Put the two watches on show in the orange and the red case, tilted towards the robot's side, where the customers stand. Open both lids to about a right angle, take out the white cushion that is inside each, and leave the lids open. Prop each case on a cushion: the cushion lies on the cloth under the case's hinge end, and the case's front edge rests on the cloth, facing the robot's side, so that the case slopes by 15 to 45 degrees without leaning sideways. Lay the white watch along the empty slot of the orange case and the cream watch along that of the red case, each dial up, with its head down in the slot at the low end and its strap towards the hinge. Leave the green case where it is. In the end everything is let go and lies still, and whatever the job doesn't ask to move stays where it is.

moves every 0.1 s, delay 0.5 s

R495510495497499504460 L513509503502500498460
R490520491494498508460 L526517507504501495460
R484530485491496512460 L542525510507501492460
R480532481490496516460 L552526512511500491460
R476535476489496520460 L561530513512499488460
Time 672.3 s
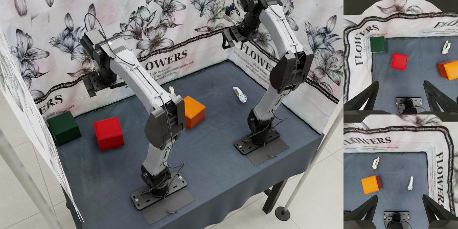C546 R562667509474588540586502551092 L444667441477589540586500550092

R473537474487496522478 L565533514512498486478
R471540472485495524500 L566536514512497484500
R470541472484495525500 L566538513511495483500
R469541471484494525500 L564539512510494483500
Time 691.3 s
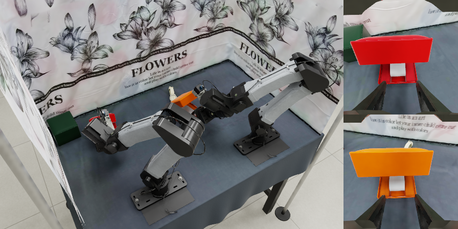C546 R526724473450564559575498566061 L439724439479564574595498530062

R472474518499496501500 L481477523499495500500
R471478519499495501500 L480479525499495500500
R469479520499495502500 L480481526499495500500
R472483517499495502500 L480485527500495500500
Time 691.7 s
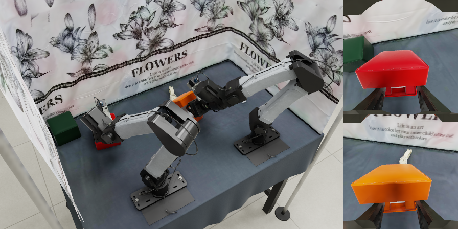C546 R521718478451564559576498565061 L436717445479564574595498530062

R475485513499495502500 L479487528500495500500
R484490503499495502500 L482490520500495500500
R491494497499496502500 L485492511500495500500
R499502489499497502500 L491501495499495501500
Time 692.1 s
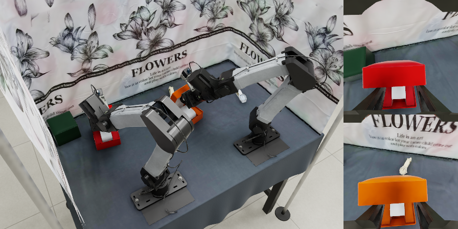C546 R514713486452565559576498565061 L433712454479564574596498530062

R506510482499497502500 L495509485499496501500
R513517478498497501500 L499518477498496500500
R515517477 L503524470497497500500
R514515479498500502500 L504522470
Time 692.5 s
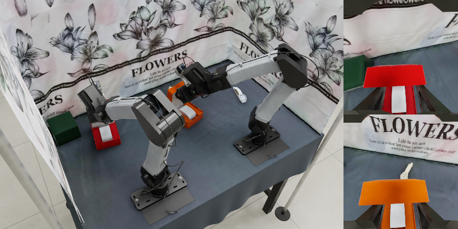C546 R511712489451566558575497566061 L431711460479565573595497530062

R513516481 L505521471499500501500
R506518490498501502500 L502522484
R499520497499501503500 L499525496
R497519500 L498524502
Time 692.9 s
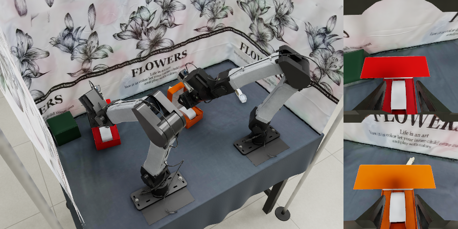C546 R514718484451567556573497568061 L432715456478566572594496533062

R500521500 L500527500497499497500
R500513499 L500518499497499497500
R499506498 L499510498498498498500
R499502498 L498507498
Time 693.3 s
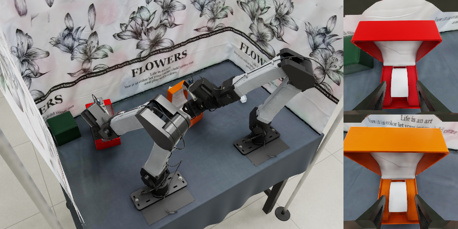C546 R517724480449565556573499568061 L433722449476565572594499533062

R499501498 L498506498
R499501498 L498506498
R499501498 L499506498
R499501498 L498505498
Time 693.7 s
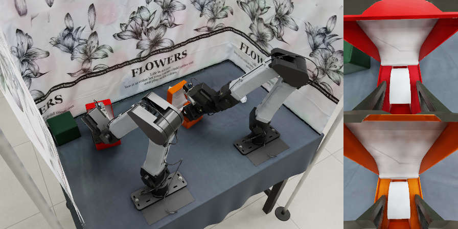C546 R517729480450566556573499568061 L433728449477566572594498533062

R499501498 L498503498
L499502499
hold
hold
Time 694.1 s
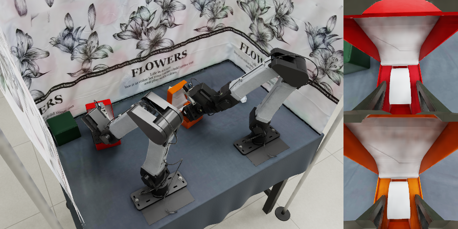C546 R517729480450566556573499568061 L433728449477566572594498533062

hold
hold
R499500500499500500460 L500500500500501500460
R500500500500500500460 L500500500500501500460
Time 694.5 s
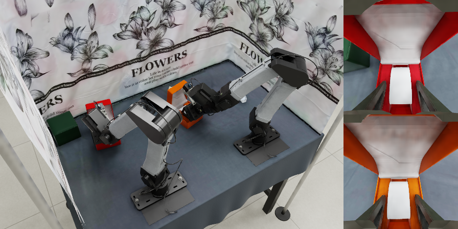C546 R517729480450566555574499568061 L433729449476567570594498534062

R500500500500500500460 L500500500500501500460
R500500500500500500462 L500499500500501500461
R500499501500500500462 L500499500500501500462
R500499501500500500462 L500499500500501500462
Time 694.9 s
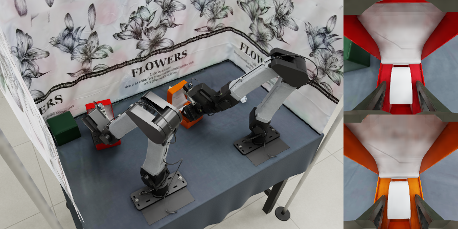C546 R517730480449567555573500568040 L433729448476567570594498534041

R500491499 L501490500
R501482498 L501482499
R501470497 L500469498
R497458499501501503490 L498458499503501503490
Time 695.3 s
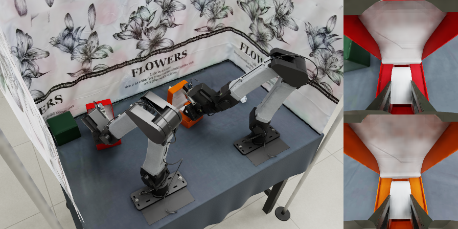C546 R517730480449567555573500568038 L433729448476567570594498535039

R492454500502501506490 L493452502505501506490
R491455500503501507490 L490453503506500507490
R499461500503501506490 L496459501504500506490
R507463501503502505490 L503462498504499506490
R524470502503504505490 L519468493504497506490
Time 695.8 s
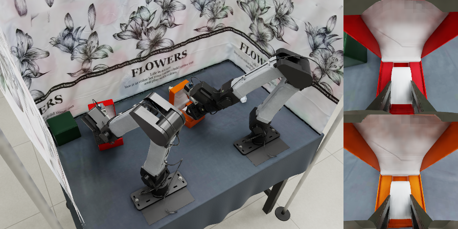C546 R521726478454571553573496568038 L436727446481572567594493534039

R538476502503506506490 L532474489503496506490
R535488529502507506490 L545490499502493504490
R528505555502509503490 L551507510500490501490
R510515570501506498490 L529517534499486499490
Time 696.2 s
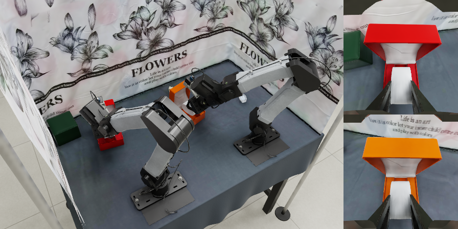C546 R522718477453571553573497568038 L437718445480570568594494534039

R496523568499500494490 L502518551499481499490
R486524567498497494490 L483522560497478499490
R479515569499497497490 L477518563497478499490
R475502567502498501490 L474502563502481503490
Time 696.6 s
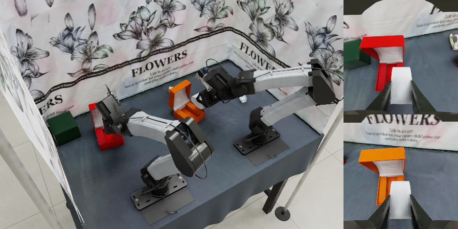C546 R533711487453564561582504558038 L454712447479567571596499529039

R477501562502499501490 L475497560504483503490
R484507543 L480503541504487503490
R488511530502498501490 L485508527504490503490
R493510516502498501490 L489508513503492503490
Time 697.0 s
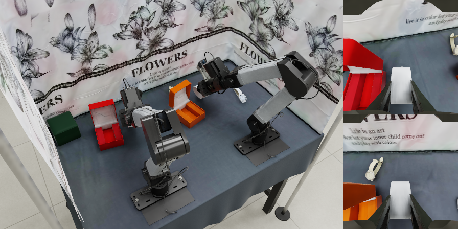C546 R533722509463569562586500551038 L458722464476571566594499535039

R495508510502498501490 L492506509503494502490
R496502507503498501490 L493500506503495502490
R498503504 L494500503502496502490
R500503502 L495499502502497502490
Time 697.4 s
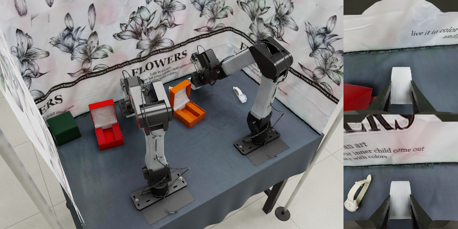C546 R528727527464569563587501549038 L452728482467571563589500546039

R501503501 L496499501501497501490
R501502501 L496499500500497501490
R501502501 L496499499500497501490
R501502501 L496499500501497501490
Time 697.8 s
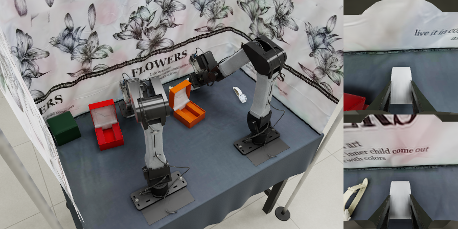C546 R526729529463567564587501549038 L451730484465569563588500548039

R501502501 L496499500501497501490
L497499500
hold
hold
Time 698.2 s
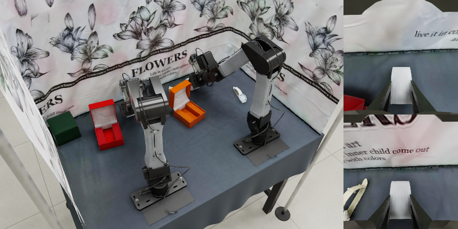C546 R526730529463567564587501549038 L451730484465569563587500549039

hold
hold
hold
hold
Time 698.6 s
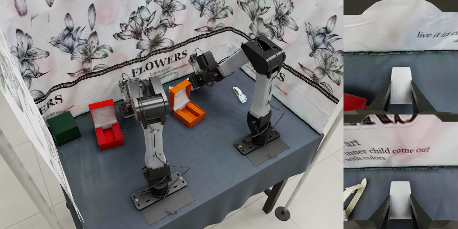C546 R526730530463567564586500550038 L450730484463569563586500551039

R501500500499500500526 L501501500500500500526
R501500500499500500526 L501501500500500500526
R500499500500500500522 L501501499499500500522
hold
